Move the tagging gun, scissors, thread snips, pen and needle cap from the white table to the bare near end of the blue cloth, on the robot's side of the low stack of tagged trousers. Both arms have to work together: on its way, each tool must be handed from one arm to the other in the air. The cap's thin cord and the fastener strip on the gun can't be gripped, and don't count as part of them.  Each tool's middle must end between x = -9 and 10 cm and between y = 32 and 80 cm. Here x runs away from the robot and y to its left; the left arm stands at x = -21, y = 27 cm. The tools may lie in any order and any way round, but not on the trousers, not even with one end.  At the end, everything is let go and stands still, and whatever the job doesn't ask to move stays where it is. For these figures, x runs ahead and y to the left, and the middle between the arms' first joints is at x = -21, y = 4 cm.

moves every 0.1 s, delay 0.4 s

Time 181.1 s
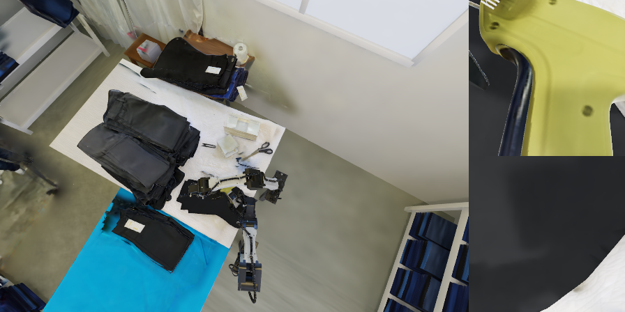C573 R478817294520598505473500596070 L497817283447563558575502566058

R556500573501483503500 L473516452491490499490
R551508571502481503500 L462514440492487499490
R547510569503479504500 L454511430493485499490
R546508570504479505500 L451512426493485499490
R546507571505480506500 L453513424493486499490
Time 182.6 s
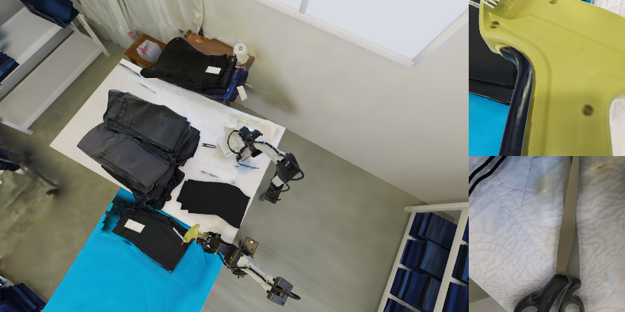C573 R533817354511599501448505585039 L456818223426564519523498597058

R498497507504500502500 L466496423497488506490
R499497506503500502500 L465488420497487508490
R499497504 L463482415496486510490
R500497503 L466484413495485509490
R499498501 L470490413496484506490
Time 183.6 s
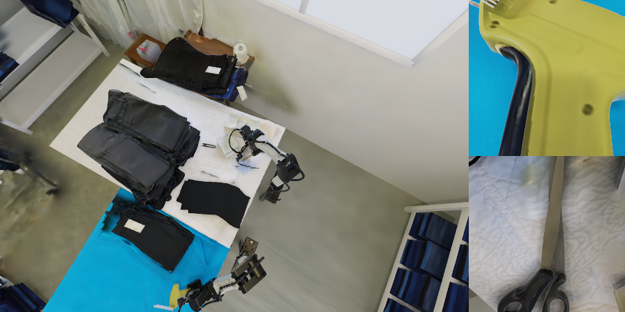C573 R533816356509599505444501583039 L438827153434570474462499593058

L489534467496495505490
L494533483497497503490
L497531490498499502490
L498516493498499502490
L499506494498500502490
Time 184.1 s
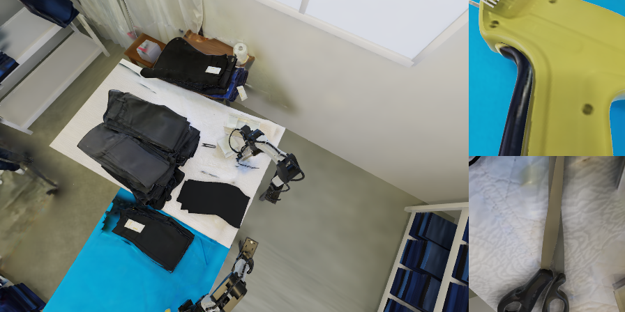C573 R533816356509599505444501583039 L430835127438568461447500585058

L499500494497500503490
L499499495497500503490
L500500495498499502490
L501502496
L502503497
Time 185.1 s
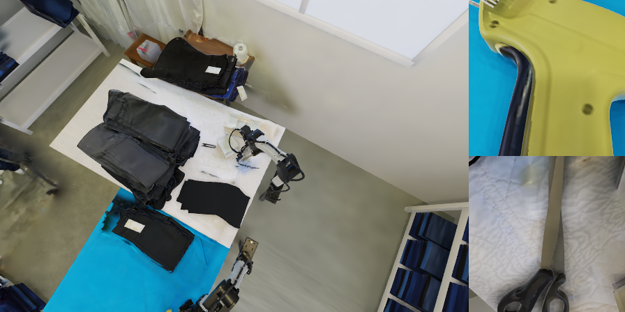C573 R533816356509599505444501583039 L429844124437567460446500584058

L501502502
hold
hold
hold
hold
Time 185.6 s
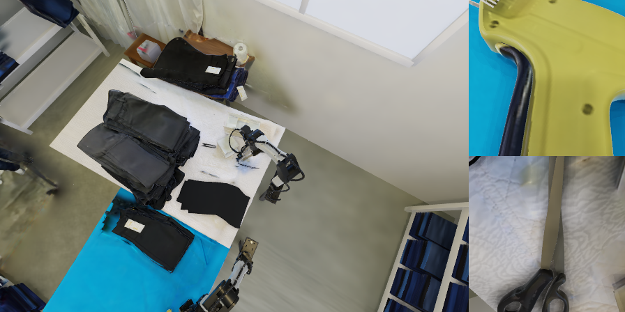C573 R533816356509599505444501583039 L429844124437566459445500584058

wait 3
R494508505505505499500 L500501501500501500536
R488516509510509498500 L501501501500501500536
R479534502511509494500 L500501501500500500529
R474552492509508491500
R479561486503505489500
R486561487501503490500
R495548494501503494500
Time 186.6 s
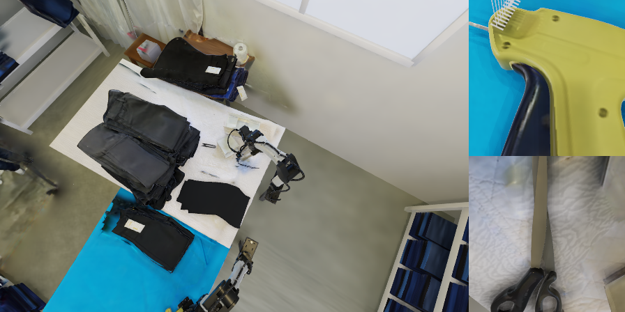C573 R530817358509599511447496585039 L429844124437566459445500584092

R500539498501503496500
R505534497500503496500
R508533494498502495500
R510528493497502495500
R509521493497501495500
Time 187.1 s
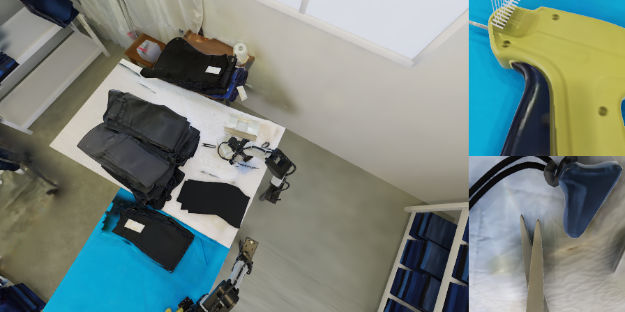C573 R522833353518597515447497585039 L429844124437566459445500584092

R508517494498501496500
R508516493498501496500
R509516493497501495500
R510515492497501495500
R508513493497501495500
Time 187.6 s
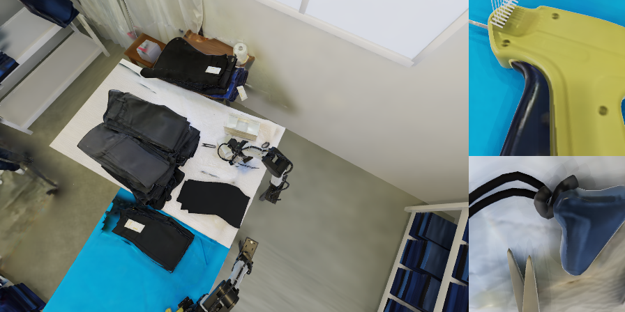C573 R522838354519597515448497585039 L429845124437566459445500584093

R505508496499501497500
R503505497
R503505497
R503505497
R503505497
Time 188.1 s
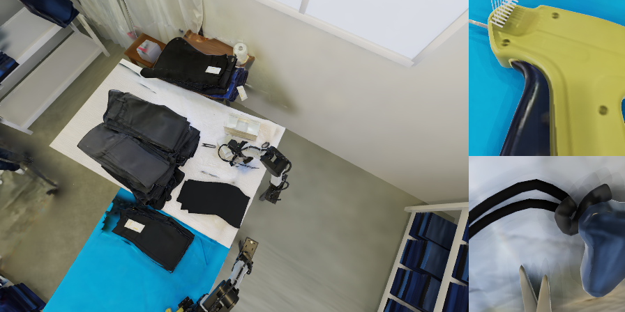C573 R523841353521597514448499586038 L429845124437566459445500584093

R503505497
R503505497
R503505497
R503505497
R503505497
R503505497
R503503497 L504497503502501498500
R503501497 L508494507503501496500
R503501497498500499461 L513483511505501495500
R503501497498500499461 L516470513505501494500
R500501499499500500485 L520450514504496494460
R499501500499500501492 L524441516504492493460
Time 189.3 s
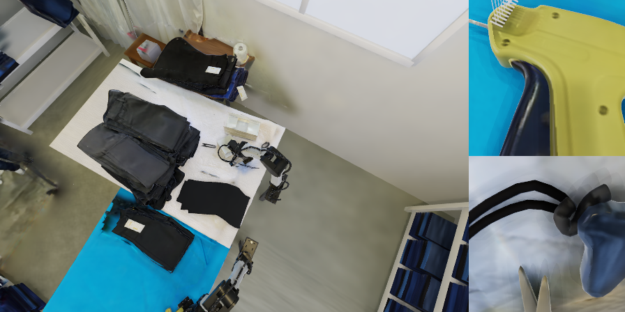C573 R523841353522597515449499586038 L429845124438567459445500584093

R499501500499500501492 L525447532506488491473
R499501500499500501492 L523457546508486488492
L519472563511486486500
L521482569513485484500
R507489494497500497492 L524485569513484483500
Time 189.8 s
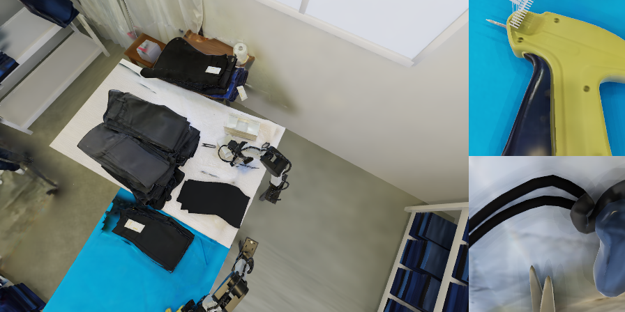C573 R524841352523596514449500586008 L435832128443571460442499581051

R514477488494500494492 L525483567512483484500
R510455480495515494492 L525480566512482485500
R503433475498530496492 L526479565512481486500
R476431469502543501492 L526478566512481486500
R458440459504550503492 L527479566512482486500
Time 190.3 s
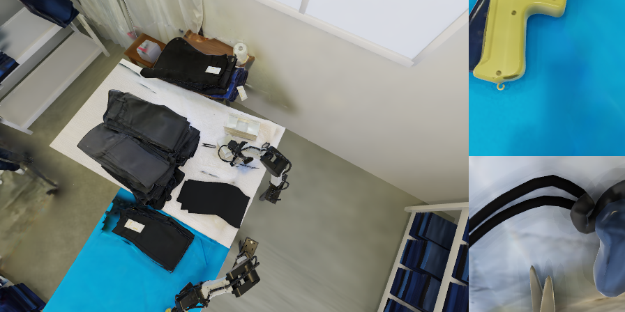C573 R525841352524596513449501586008 L437824155458584465434499575046

R455458446501555501492 L527481566512482485500
R459474441498559498492 L528485565513483483500
R463484440496561495492 L528488566513483482500
R462483441496563495492 L529488568514484482500
R458481443497563496492 L528486569515484482500
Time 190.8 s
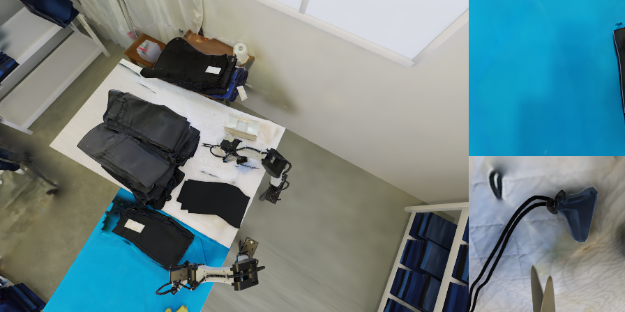C573 R514825344524597506482498598009 L438817184472593475425495565046

R457479444497563497492 L528485568516484482500
R456480444496563497492 L528485568516485483500
R456480444496563497492 L529485568516485483500
R455481444495563497492 L529484569516486483500
R453481445495563497492 L527483569516486483500
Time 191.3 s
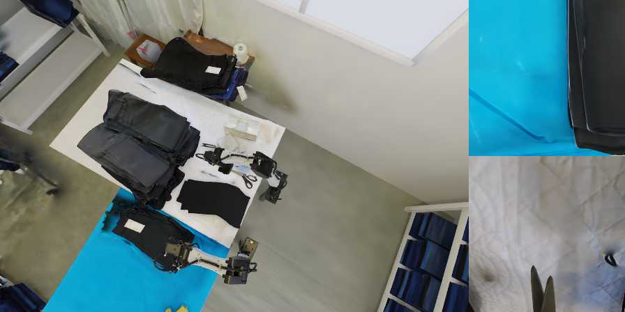C573 R492824325521597490547499588009 L439814213486599490416494554046

R450481446495562499492 L526483565515487484500
R447481448496560500492 L525483562514489485500
R451481452496551502492 L524485550511491487500
R455481455496543503492 L523486540508493488500
R466481464495531503492 L521489529506495489500
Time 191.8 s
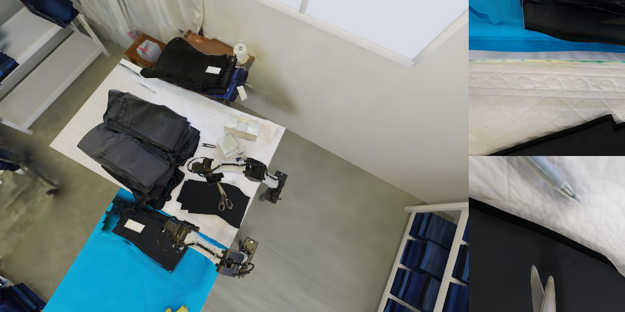C573 R473823306510597480593498536009 L441811243496599510409492541046

R473481472495523504492 L518489523504497491500
R482482483496515504492 L516491512502499492500
R488482489496509504492 L514491505501499494500
R491483492496505504492 L513492500500500494500
R492483493496502504492 L512492499499500494500
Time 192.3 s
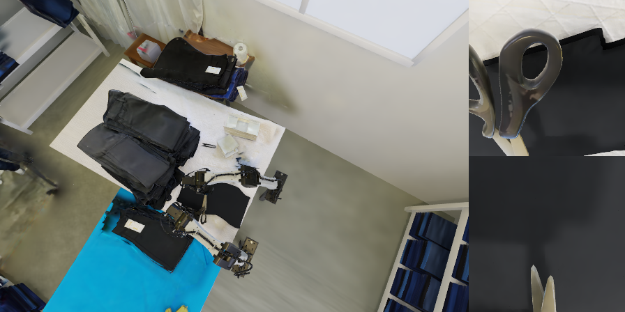C573 R458822290498598479599499485008 L444808262502597524406494533046

R492483493496501504492 L512492499499501495500
R492483493496501505492 L513493498499501495500
R495484493497501504492 L514495496499501494500
R499489494 L513497495498501495500
R500490496 L510497496498500496500
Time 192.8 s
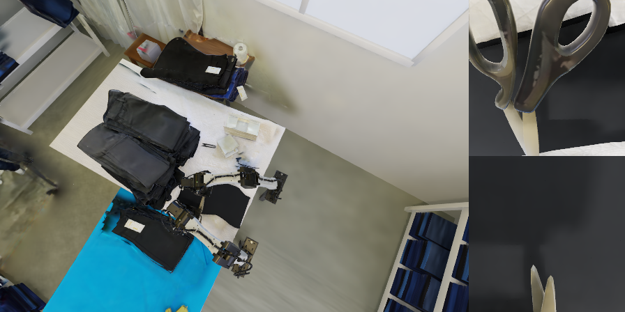C573 R456822288496598478597498476008 L445807265503596526405494531046

R500491497 L506497497
R501492499 L504498498
R500492500 L502499498
R501493500
R500493500
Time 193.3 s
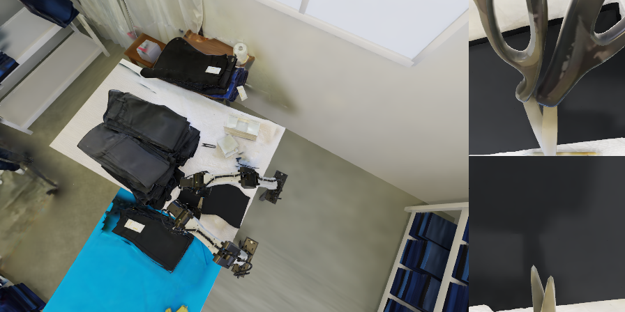C573 R454820286494597476597500474008 L447806265507596526405498532046

R501493500
R501494501
R501495501
hold
R501502501
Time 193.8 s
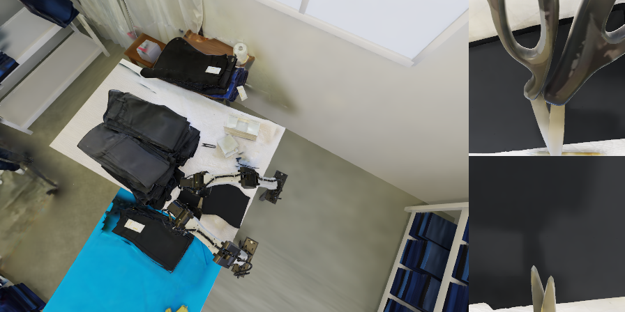C573 R454819286493597476597500475008 L448806265508596525405500532046

R501503501
R501503501
R501503501
R501503501
R501503501
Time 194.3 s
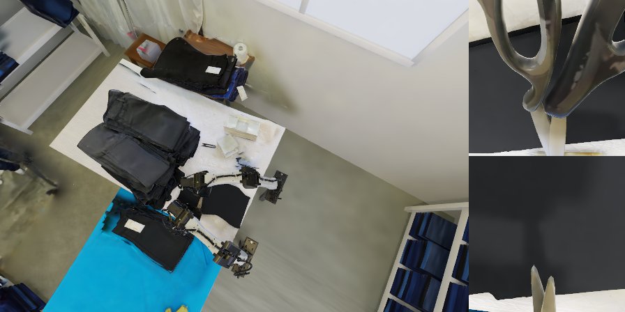C573 R454817286491597476597502475008 L448806265508596525405500532046

R501503501
R501503501
R501503501
R501503501 L496506505502500502500
R501503501 L493511511503499504500
R501503501 L496520514503500504500
R501503501 L498526516503500503500
R501503500 L501525512501501502500
R501503500 L500521509501500501500
R501503500 L497513507
R501503500 L496508506
R501503501 L496505506
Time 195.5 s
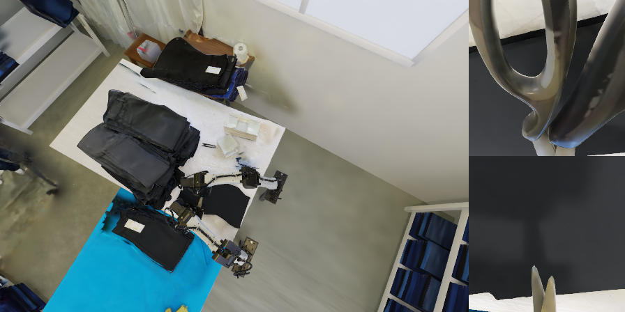C573 R454817286491597476597502475008 L450813266509596525405500532046

R501502500 L496504505
R501502500 L497505504
R500502500 L497505504
R500502500 L498505503
L499505502
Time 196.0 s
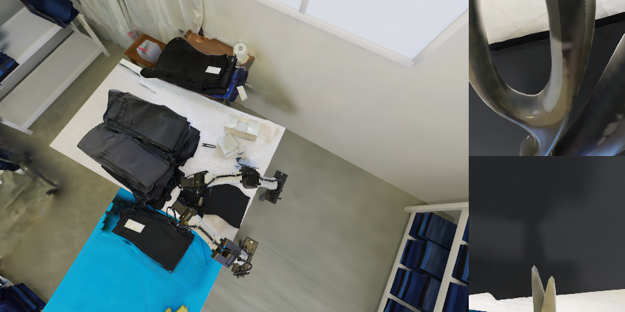C573 R454817286492597476597502475008 L450816267508596525405500532046

L500505501
L500505500
L500504499499500499460
L500504499499500499460
L500502499499500500476
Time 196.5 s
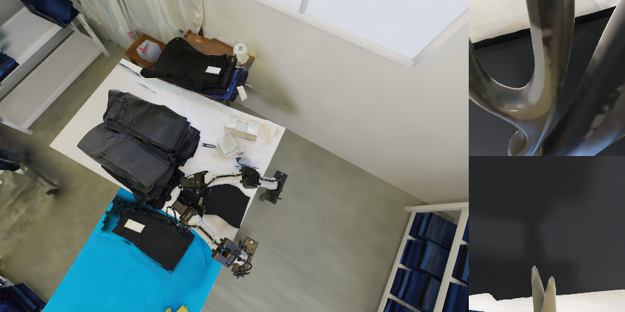C573 R454817286492597476597502475008 L449816269507596527405498532046

L500502499499500500478
L500502499499500500478
L500502499499500500478
hold
hold
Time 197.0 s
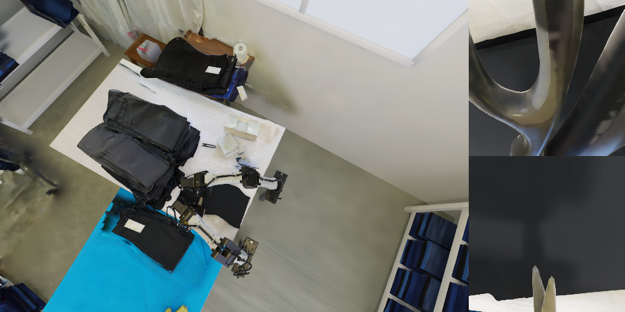C573 R454817286491597476597502474008 L450817269507596526405498532023

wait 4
R500500500500499500524
R500499500500499500524
R499499500500499500516 L500499500500501500479
R498499500 L499496501501501501479
L499496501501500501479
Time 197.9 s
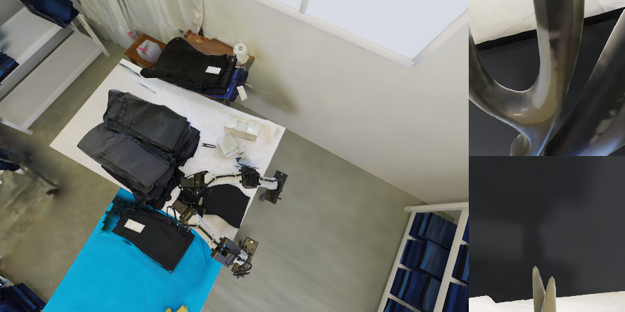C573 R454818286492597476597501474012 L450817269508596526405499532022

R499502500 L499496501
R512490508502496495500 L499496501
R524476515504492492500 L499496500
R517473526513482497500 L499497490501503502490
R507479535521472502500 L499498481500506503490
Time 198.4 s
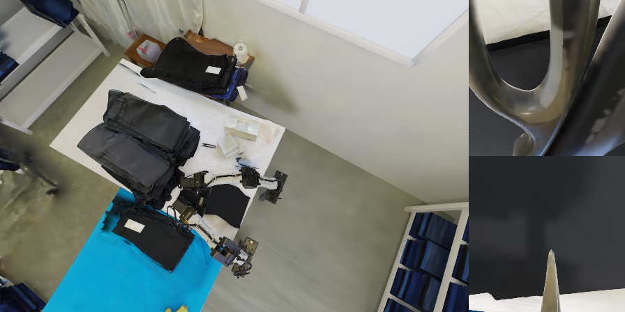C573 R454817286492597476597501475031 L450818268509596525405500532022

R503496541528465505500 L501501459500508503490
R503509542532461505500 L500498442500508504490
R507514540534460507500 L499495424500508505490
R503505538534458513500 L500495417500509506490
R498488534532456522500 L503499412498510506490
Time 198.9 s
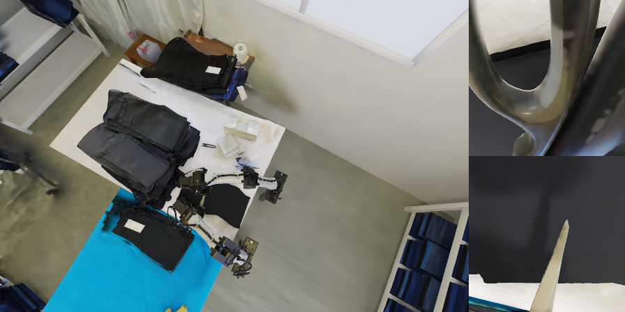C573 R456808290494598483600505494031 L451821266511597523406502535022

R490477531530456528500 L506501411497511505490
R487476530528457531500 L507502411497512504490
R485480529527458532500 L509502411496512504490
R487482527524459533500 L512503410496512502490
R488481526522459534500 L514503411496513501490
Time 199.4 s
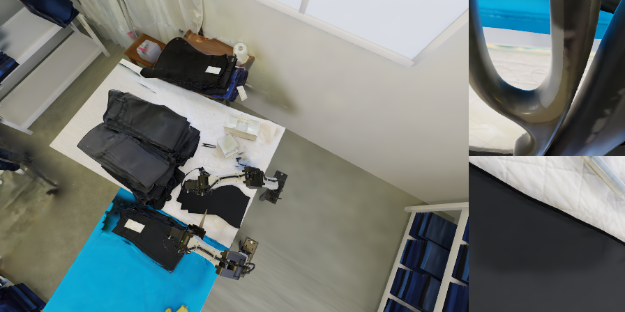C573 R465820301496599513589498546031 L451823235509597522408500538022

R491480527518466533500 L511505413496511502490
R495481529515472531500 L509508416496510502490
R495482524510481526500 L508521430499507500490
R496484518507486521500 L503533441501505499490
R488480510504491518500 L498539461503504500490
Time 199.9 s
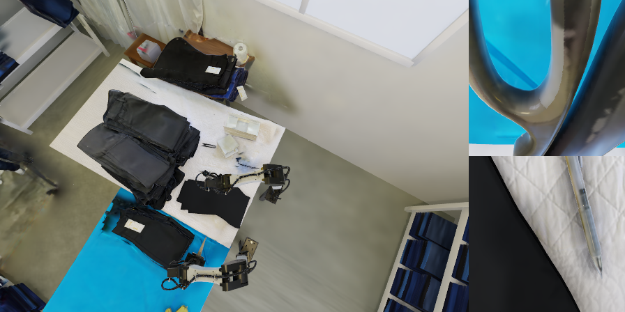C573 R473824308465591522552499585031 L451825198505598518409497541021

R486478506503495516500 L495541474504504501490
R484476503502498515500 L498535487504503500490
R487478504501499514500 L503531494505502498490
R489479504501500513500 L505520498504501498490
R490480504501500512500 L504511499503500499490
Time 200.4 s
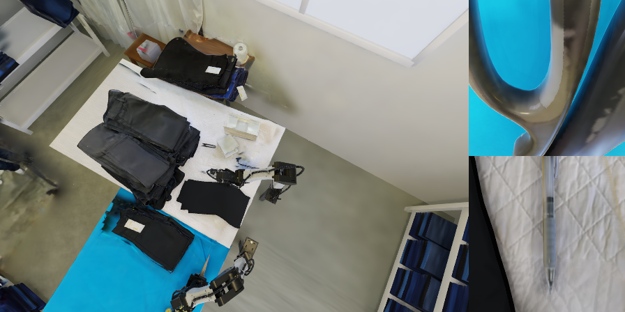C573 R479826315450584521534497594031 L455836174508598520409499542021

R490482504501501511500 L503504499
R490486503501501509500 L503503499
R493493502500501506500 L504503500
R496497502 L504503500
R498498501 L504502501
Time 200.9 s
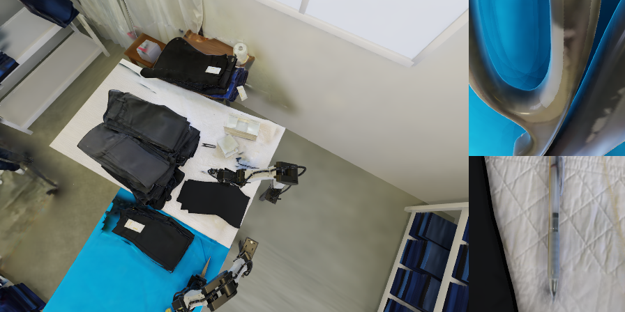C573 R477823316444580520532498595031 L454845172511597521410500544021

L503502502
L502501502
L501501502
hold
hold
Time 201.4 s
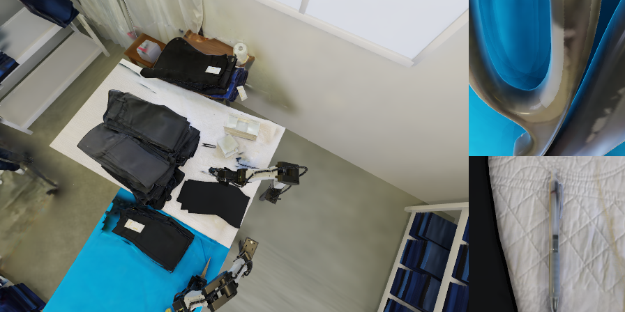C573 R475821316439576521532500595031 L455845171511597522410500544021

hold
R485498504502500508500 L500500501500500500518
R469495508503500517500 L500500500500500500518
R470519512503500514500 L500500500500500500515
R477546514503501507500
R487555511502500500500
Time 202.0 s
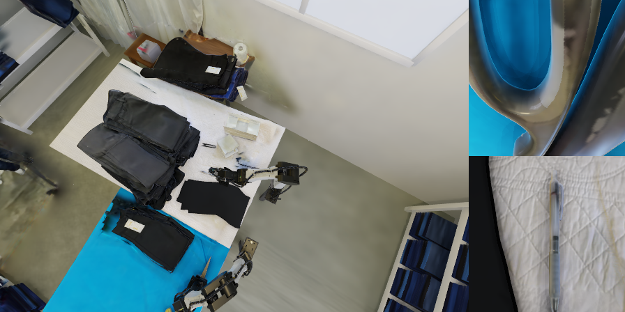C573 R474821316438576521532500595031 L455846172511597523410500544022

R492547506502500499500
R492529504502499501500
R494525503501499500500
R498521502
R500517502
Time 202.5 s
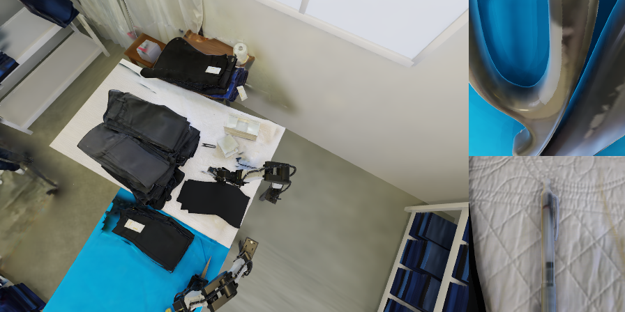C573 R469833320433571523534501594031 L455846172511597523410499544038

R500513501
R501513501501499497500
R502514501501499497500 L505492503501500497500
R502514500501499496500 L510484505503500495500
R503512501501499497500 L512469507503500494500
